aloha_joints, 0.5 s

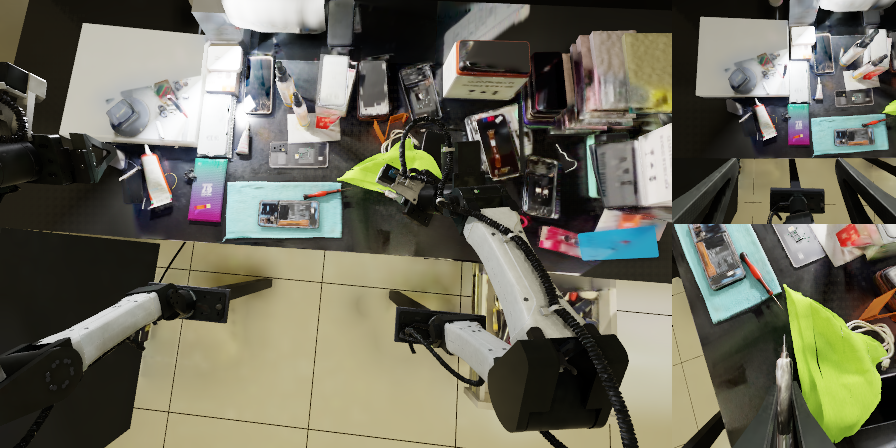R joints 9 87 52 -38 -27 -57, 292 -184 91, 18 50 -85, 94 -34 0, 13. L joints 13 76 98 -84 6 11, 272 357 324, 49 1 -87, 1 -100 0, 94. Camera 134 -83 759, 13 6 -99, 9 -99 -4
[0.225, 1.325, 1.712, -1.460, 0.101, 0.190, 1.00, 0.162, 1.525, 0.914, -0.665, -0.480, -0.987, 0.14]

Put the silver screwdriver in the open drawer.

[0.225, 1.325, 1.712, -1.460, 0.101, 0.190, 1.00, -0.160, 1.427, 0.806, -0.760, -0.537, -1.188, 0.00]
